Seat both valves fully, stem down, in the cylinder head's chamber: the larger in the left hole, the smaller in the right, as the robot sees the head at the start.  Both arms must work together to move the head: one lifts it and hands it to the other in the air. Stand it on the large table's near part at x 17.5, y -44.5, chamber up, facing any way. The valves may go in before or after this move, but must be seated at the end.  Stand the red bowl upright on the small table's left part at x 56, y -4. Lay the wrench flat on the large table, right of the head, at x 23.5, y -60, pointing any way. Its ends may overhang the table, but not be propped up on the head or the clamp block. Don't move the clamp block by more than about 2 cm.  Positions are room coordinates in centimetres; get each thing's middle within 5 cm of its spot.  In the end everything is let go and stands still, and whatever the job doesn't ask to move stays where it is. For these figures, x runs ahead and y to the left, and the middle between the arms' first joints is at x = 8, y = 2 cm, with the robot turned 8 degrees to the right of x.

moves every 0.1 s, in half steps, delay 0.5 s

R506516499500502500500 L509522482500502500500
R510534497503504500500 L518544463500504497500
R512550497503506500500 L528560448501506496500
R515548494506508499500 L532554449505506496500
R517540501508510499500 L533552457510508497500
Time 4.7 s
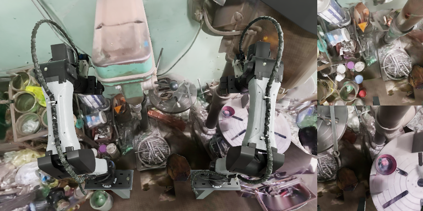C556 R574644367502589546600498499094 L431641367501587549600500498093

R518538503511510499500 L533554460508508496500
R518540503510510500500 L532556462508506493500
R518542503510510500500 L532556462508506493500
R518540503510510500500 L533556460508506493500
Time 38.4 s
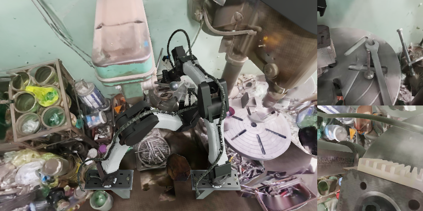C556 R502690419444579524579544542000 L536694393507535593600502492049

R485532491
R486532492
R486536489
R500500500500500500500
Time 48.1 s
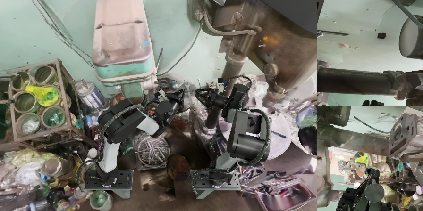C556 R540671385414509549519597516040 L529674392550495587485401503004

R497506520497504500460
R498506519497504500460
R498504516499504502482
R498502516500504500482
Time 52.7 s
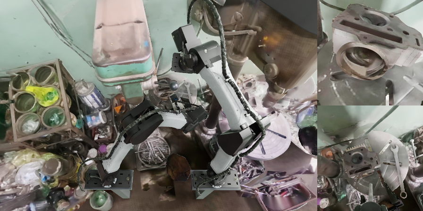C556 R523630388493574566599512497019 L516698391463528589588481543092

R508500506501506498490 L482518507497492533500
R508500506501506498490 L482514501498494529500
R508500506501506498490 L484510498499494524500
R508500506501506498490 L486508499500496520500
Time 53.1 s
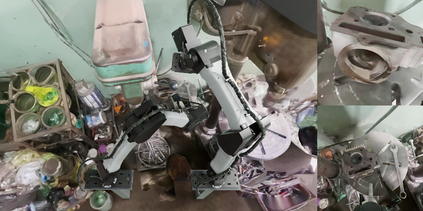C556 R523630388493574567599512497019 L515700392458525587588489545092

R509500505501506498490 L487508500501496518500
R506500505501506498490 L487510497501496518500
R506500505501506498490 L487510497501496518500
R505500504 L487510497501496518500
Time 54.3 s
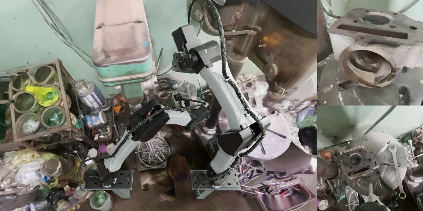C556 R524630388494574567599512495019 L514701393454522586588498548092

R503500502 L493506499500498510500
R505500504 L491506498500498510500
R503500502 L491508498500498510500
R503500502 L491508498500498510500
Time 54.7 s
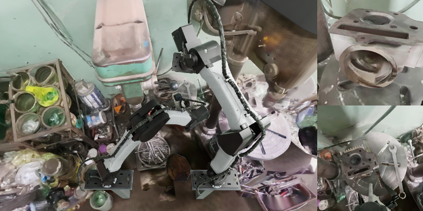C556 R524630388494574567599512495019 L514701394454522586588498548092

R503500502 L491508498500498510500
R503500502 L491506498500498510500
R503500502 L491506498500498510500
R503500502 L493508499500498510500
R503500502 L493508499500498510500
L493508499500498510500
L493508499501498508500
L494506501501498508500
L494506501499498507500
L493508499498498509500
L494508501499498507500
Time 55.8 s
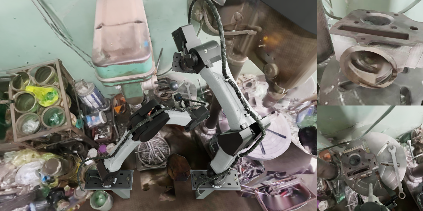C556 R524630388495574567599511494019 L514701393454521586588498548092

L494508501499498507500
L497506500499498507500
L497506500501498506500
L497506500501498506500
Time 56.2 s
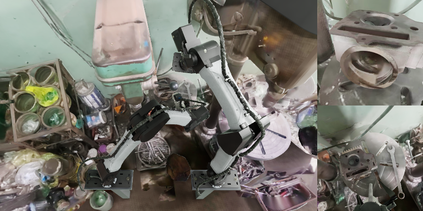C556 R525630388496574567599511493019 L513701393453521586588499548092

L496506499501498506500
L497506500499498507500
L491514515499500507500
L484522528501500506500
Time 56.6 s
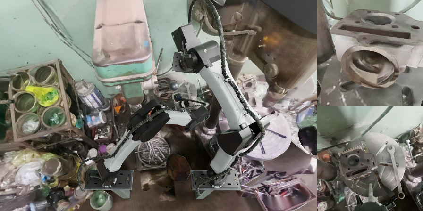C556 R525630388496574567599511494019 L513701393453521586588499548092

L479526537501500506500
L481520541
L492510539
L497508536
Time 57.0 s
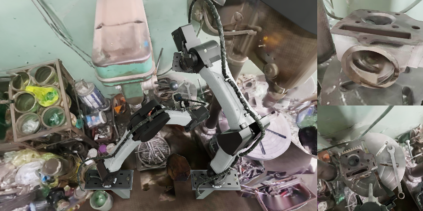C556 R525630388496574567599511494019 L513701394453521586588499548092

L495510529498506503500
L492514524496508505500
L489516517495514504500
L493508515496518502500
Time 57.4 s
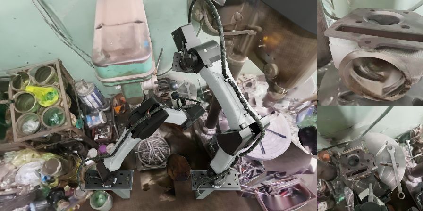C556 R525630388496574567599511494019 L509703400451519585587500550092

L499496517500524497500
L504484524501528498500
L506482525501522498500
L505482526501516498500
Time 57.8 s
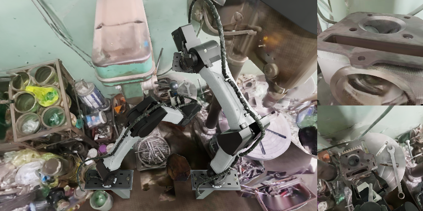C556 R525630388496574567599511494019 L507705403452519586588503548092

L506482525501510498500
L506484522501506498500
L505488519
L505488519
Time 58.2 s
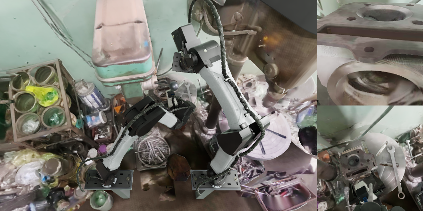C556 R525630388496574567599511494019 L505707405461520590592503539093

L507488518504504495460
L507488518504504495460
L503488515504502495460
L503488515504502495460
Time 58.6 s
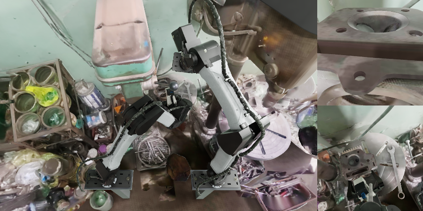C556 R525630388496574567599511494019 L505706407463520591593504537093

L505488514504502495460
L505488514504502495490
L503488515504502495490
L503488515504502495490
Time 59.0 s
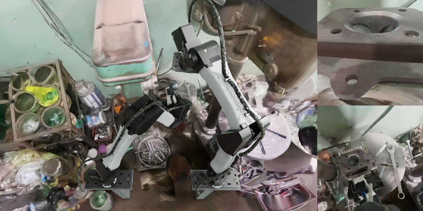C556 R525630388496574567599511494019 L505706408464520591593505536088

L503488515504502495490
L505488514504502495490
L505488514504502495490
L505488514504502495490
L504488511504500495490
L504488511504500495490
L504488511504500495490
L504488511504500495490
L504488511504500495490
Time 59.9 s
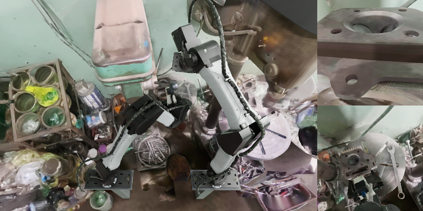C556 R525630388496574567599511494019 L505706408464521591593505536088

L504488511504500495490
L504488511504500495490
L505488509504500495490
L505488506505500496490
L503490502505500496490
L504490501505500496490
L504490501505498496490
L504490501505498496490
L504490501505498496490
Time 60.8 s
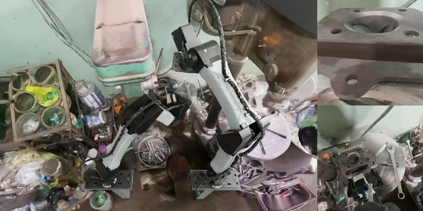C556 R525630388496574567599511494019 L505706409465521591594505535088

L504490501505498496490
L503490500505498496490
L503490500505498496490
L503490500505498496490
L514458511513500487490
L526426522522500479490
L536394533529500469490
L545364540538498461490
L535372530535496464490
L522390517532494469490
L511412506527492475490
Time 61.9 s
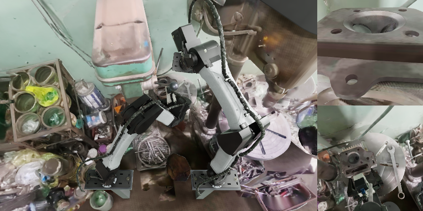C556 R525630388496574567599511494019 L506706410466522591594505534088

L506418502526492477490
L506416502526492477490
L505416504526492477490
L506418502526492477490
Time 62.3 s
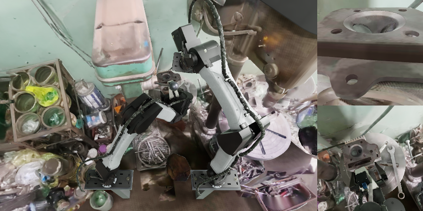C556 R525630388496574567599511494019 L511700415470520593595496532088

L506416502526492477490
L524420478524502488490
L541422453526512500490
L536422457525510497490
L549424440524516501490
L559414434526520502490
L544410450526514495490
L547410446525516497490
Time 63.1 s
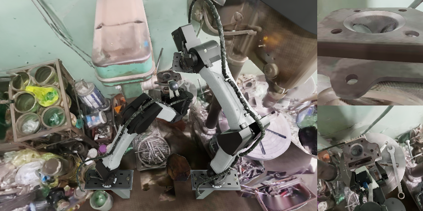C556 R525630388496574567599511494019 L511700414471519594595500530088

L553406442527518498490
L542404452526514490490
R516522505492506494490 L547408443526518492490
R533544510484512488490 L553408435525520494490
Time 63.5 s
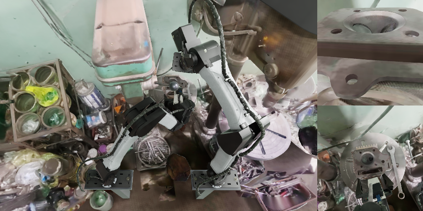C556 R525630388496574567599511494019 L518703405480517597597517517088

R530544510485512486490 L543410447524516488490
R541556512481516482490 L551414438521520493490
R548562510478520480490 L557418430518524496490
R544550506482518484490 L544420443517520491490
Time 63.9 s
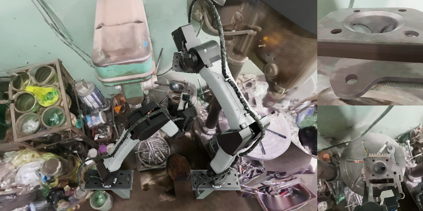C556 R525630388496574567599511493019 L523703398488514598595529507088

R546556506482518481490 L536422457515516484490
R543550503482516481490 L528424474514512478490
R543550503482516481490 L521424483514508475490
R538556499481516482490 L517424485514508473490
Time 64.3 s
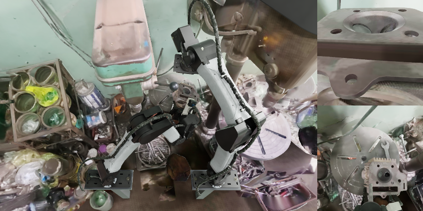C556 R530638391506580559599503486019 L529702389496510599591541499088

R532550494484514485490 L517424485514508473490
R530542490488514486490 L517424485512508471490
R527536491488512486490 L517424485513506470490
R525534491490510487490 L517424485513506470490
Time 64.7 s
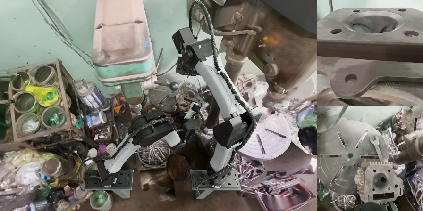C556 R534643392513583554598497481019 L531701387499510600589545496088

R520534490490510490490 L517424485513506470490
R519534489490510490490 L517424485513506470490
R517532488490510490490 L517424485513506470490
R516530489493508489490 L517424485513506470490
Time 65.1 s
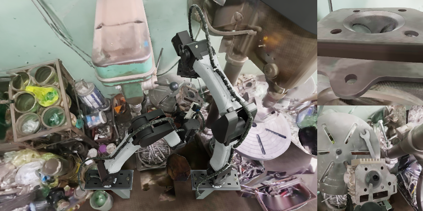C556 R536648392519585549597492477019 L531701387500510600589545496088

R516528489493506489490 L517426488513506470490
R515522491493506489490 L516428492513504470490
R514512495496506492490 L510438500512502471490
R512508497498504493490 L502452504510498477490
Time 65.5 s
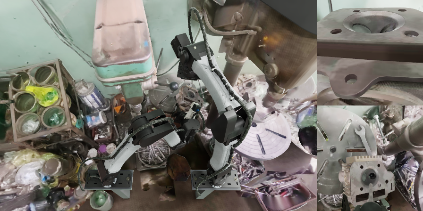C556 R537651392522586546596489475019 L531701386500510600589545495088

R511510496498504493490 L498460506509498479490
R511510496498504493490 L498460506509498479490
R511510496498504493490 L498460506509498479490
R511510496498504493490 L498460506509498479490
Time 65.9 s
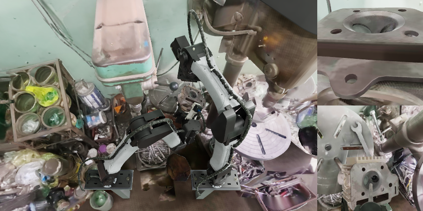C556 R538653391523587544596488474019 L534697384504508600590542493088

R511510496498504493490 L498460506509498479490
R510508497496502495490 L498460506509498479490
R507506498 L498462506508498481490
R504504498 L498468503508498483490
R502504497 L499478502504498488490
R502504497 L499490502503498492490
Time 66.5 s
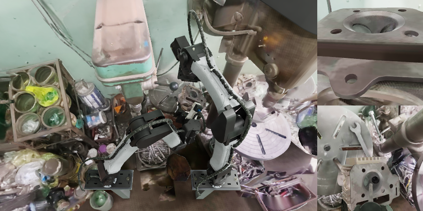C556 R538654391525586544595486473019 L534697384504508600591542493088

R502504497 L499496502
R502504497
R502504497
R502504497
